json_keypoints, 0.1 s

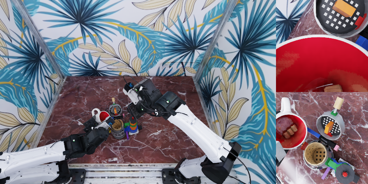R 240 -39 312, 35 55 -76, 70 -69 -17, 29. L 237 135 178, 89 -1 -46, -37 -61 -70, 83. Camera -109 -65 883, 62 -1 -78, 0 -100 1
{"right": {"points": [197.3, -104.8, 403.1, 222.4, -22.0, 316.4, 257.0, -55.9, 307.9]}, "left": {"points": [130.3, 135.7, 233.3, 218.1, 103.1, 142.3, 255.9, 166.3, 214.4]}}

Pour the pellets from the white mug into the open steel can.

{"right": {"points": [196.9, -105.5, 402.8, 221.2, -22.5, 316.0, 256.2, -56.6, 307.4]}, "left": {"points": [130.4, 135.9, 235.5, 221.3, 106.3, 150.2, 253.7, 162.0, 212.5]}}
